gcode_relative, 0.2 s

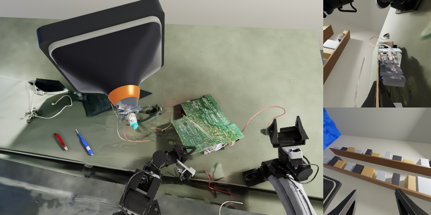R 150 -284 419, 57 15 81, -23 -92 33, 65. L 193 -11 119, 7 -99 -10, -29 8 -95, 4. Camera 59 178 1156, 33 -10 -94, -29 -96 0

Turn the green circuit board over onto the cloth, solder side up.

T1 G91 G1 X-0.1 Y0.4 Z0.0 A0.0 B0.0 C0.1 S66.1
T2 G91 G1 X0.0 Y-0.2 Z0.6 A-0.1 B0.2 C0.1 S0.0
